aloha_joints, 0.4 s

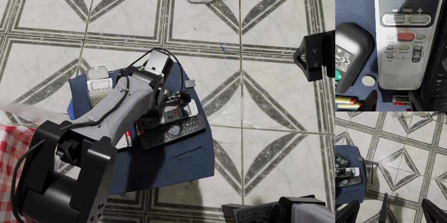R joints -13 77 100 -83 -4 -13, 283 -275 321, 48 -2 -87, 1 -100 3, 92. L joints -32 115 75 -47 -3 51, 322 48 11, 8 3 -100, -99 -13 -8, 48. Camera 97 31 716, 31 -5 -95, -17 -98 0
[-0.551, 2.004, 1.310, -0.813, -0.053, 0.888, 0.52, -0.220, 1.349, 1.742, -1.451, -0.078, -0.220, 1.00]

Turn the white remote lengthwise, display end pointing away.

[-0.569, 2.044, 1.493, -1.005, -0.006, 0.883, 0.53, -0.220, 1.349, 1.742, -1.451, -0.078, -0.220, 1.00]
